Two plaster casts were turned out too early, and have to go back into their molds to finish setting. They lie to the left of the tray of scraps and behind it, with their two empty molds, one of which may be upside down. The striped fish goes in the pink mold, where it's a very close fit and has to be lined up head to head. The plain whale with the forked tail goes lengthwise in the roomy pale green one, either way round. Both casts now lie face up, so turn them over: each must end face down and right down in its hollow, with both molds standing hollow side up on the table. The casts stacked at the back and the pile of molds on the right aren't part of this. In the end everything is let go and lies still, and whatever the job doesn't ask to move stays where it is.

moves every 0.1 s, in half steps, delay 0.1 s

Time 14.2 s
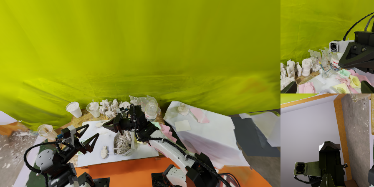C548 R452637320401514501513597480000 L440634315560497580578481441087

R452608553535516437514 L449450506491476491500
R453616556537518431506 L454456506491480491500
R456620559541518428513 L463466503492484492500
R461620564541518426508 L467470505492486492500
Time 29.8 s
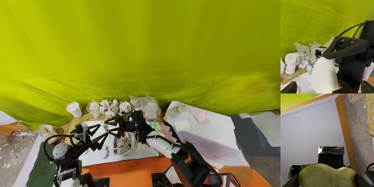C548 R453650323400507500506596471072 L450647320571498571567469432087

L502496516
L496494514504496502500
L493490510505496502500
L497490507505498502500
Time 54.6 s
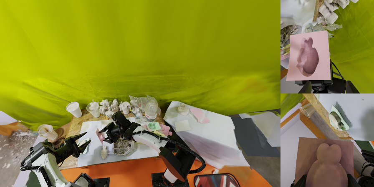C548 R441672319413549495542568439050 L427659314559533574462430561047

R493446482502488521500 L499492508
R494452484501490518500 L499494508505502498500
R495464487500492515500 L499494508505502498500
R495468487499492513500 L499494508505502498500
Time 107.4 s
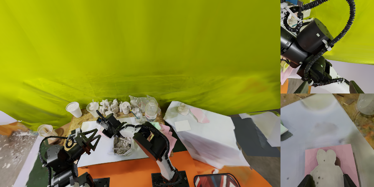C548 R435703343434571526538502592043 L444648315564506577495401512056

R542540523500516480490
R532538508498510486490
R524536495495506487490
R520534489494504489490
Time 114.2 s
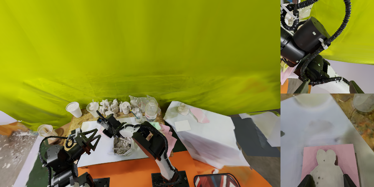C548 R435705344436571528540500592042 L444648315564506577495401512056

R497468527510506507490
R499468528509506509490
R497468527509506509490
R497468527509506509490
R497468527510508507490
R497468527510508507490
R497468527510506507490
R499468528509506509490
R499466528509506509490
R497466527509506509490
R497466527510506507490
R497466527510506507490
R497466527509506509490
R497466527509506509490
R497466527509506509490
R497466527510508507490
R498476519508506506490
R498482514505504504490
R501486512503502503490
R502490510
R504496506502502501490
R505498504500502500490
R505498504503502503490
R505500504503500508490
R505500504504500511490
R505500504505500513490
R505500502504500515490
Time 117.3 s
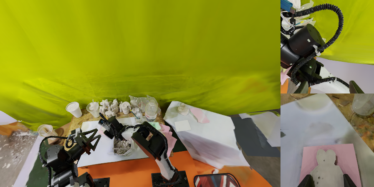C548 R435706344430564531539498592042 L444648315564506577495401512056

R505498504499500508490
R505498502
R504498502
R504498502
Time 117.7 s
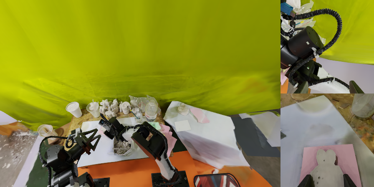C548 R435706344428562532539498592042 L444648315564506577495401512056

hold
R504498502
hold
hold
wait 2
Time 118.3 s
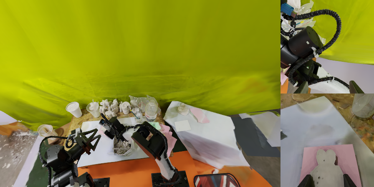C548 R435706344427561531539499592042 L444648315564506577495401512056

hold
hold
hold
R502500501500502500514
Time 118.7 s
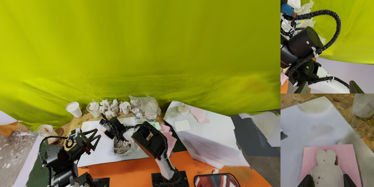C548 R436706344427561531538500592042 L444648315564506577495401512056

R502500501500502500514
R502500501501502498510
R503500503
R503500503
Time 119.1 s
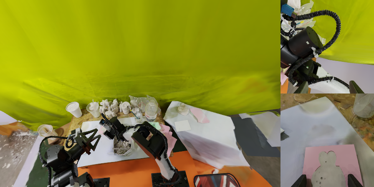C548 R435706343426561530538501592055 L444648315564506577495401512056

R503500503
R503484503 L500488500
R503468503 L500474500
R503440503 L500458500
R505414504 L500448500
R506390505 L500454500
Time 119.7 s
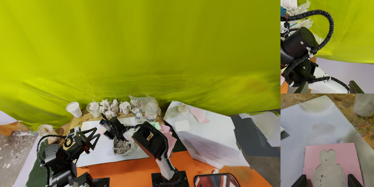C548 R436706343428563529538502592055 L444643315564505577496401510056

R502370510508504506500 L500464500495500496500
R495378515511502509500 L501482498494500495500
R503390512511502509500 L501486498494500495500
R511404509511502509500 L501488498494500495500
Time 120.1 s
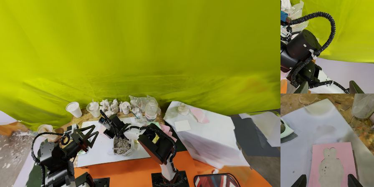C548 R438697341429565527538503592055 L444637315564505577496401509056

R516410507511502509500 L501486498494500495500
R517412505511502509500 L501490498494500495500
R516424503511502509500 L501496498495500496500
R518438499510500507500 L500500500495500496500
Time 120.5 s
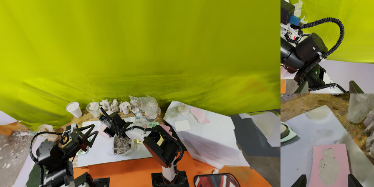C548 R441690341429564529539502592055 L444635315564505577496401510056

R518446499508500506500 L500500500495500496500
R512448503508500506500 L500500500495500498500
R510444502509500509500
R508442501509498509500
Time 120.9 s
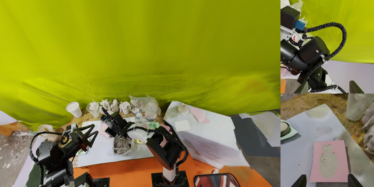C548 R443689340430565529540502592055 L444635315564505577495401511056

R511440500511498509500
R508440501511498509500
R504444502511498509500
R498448504511498509500
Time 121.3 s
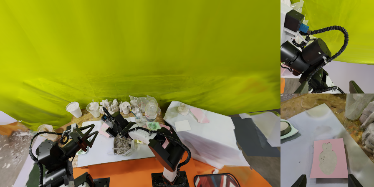C548 R445687340430565529540503591055 L444635315564506577494401512056

R498450504509498509500
R498450504509498509500
R498450504509498509500
R498450505511498509500
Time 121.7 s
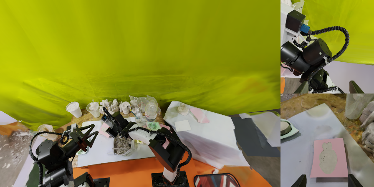C548 R445687339430565529540503591055 L444635315564506576494401513056

R498448505511498509500
R496452505511498509500
R498462505510498507500
R498466505508498506500
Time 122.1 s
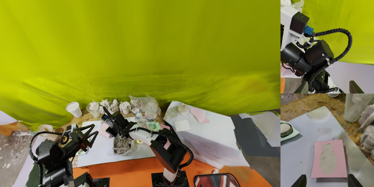C548 R445685339429564530540502591055 L444635315564506576494401513056

R496466505508498506500
R498466505508498506500
R498466505508498506500
R496466505508498506500
R496466505508498506500
R498466505508498506500
R498466505508498506500
R498466505508498506500
R498466505508498506500
R496466505508498506500
R496468505508498506500
R496476505506498505500
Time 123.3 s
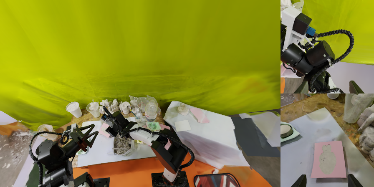C548 R445684339429563530540502591055 L444635315564506576494401513056

R496484505505498502500
R496484505505498502500
R496484505505498502500
R496484505
R496484505
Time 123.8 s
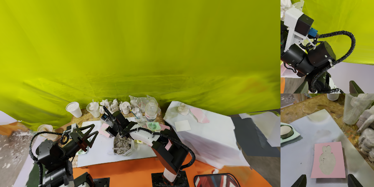C548 R445683340429563531540501592055 L444635315564506577494401513056

R496484505
R496484505
R494486504
R494486504
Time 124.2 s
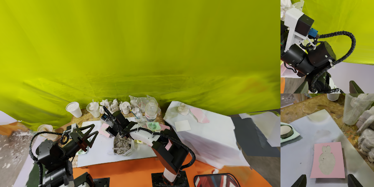C548 R445683340428563531540500592055 L444635315564506577494401513056

R495488502
R495488502
R495488502
R495490502
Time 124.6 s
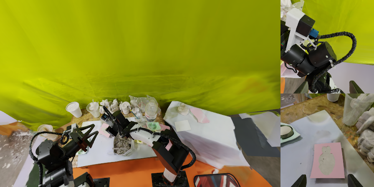C548 R445682340428562531540500592055 L444635315564506577494401513056

done
